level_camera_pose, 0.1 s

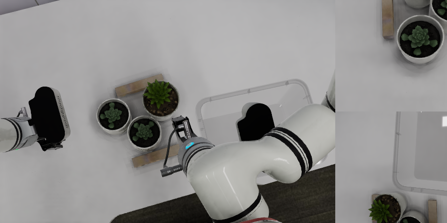R 27 732 127, -12 93 35, 29 37 -88, 44. L -248 889 181, 14 95 27, 29 22 -93, 57. Camera 986, 0 97 24, 100 0 0
R507683282488593535529537412044 L438722295514595527529522407057

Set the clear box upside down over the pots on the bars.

R508684282489594534527535410044 L438722295514595527529522407056
